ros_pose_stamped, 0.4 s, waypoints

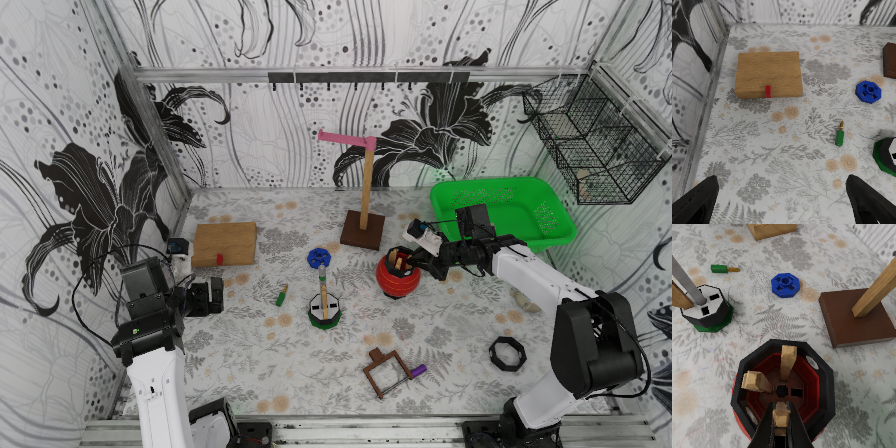R 363 -121 154, 31 69 -65, 91 -40 1, 10. L 245 357 240, 74 0 -67, 0 -100 0, 91. Camera -143 68 919, 63 0 -78, -1 -100 0
right_pose: {position: {x: 0.3627, y: -0.1207, z: 0.1542}, orientation: {x: -0.761, y: -0.497, z: -0.351, w: 0.225}}
right_gripper: {position: 0.0099}
left_pose: {position: {x: 0.2455, y: 0.3571, z: 0.2405}, orientation: {x: 0.915, y: -0.001, z: 0.404, w: 0.001}}
left_gripper: {position: 0.0909}

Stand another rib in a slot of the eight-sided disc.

right_pose: {position: {x: 0.3582, y: -0.1168, z: 0.1645}, orientation: {x: -0.742, y: -0.524, z: -0.339, w: 0.244}}
right_gripper: {position: 0.0000}
left_pose: {position: {x: 0.2454, y: 0.3573, z: 0.2404}, orientation: {x: 0.915, y: -0.001, z: 0.404, w: 0.000}}
left_gripper: {position: 0.0906}
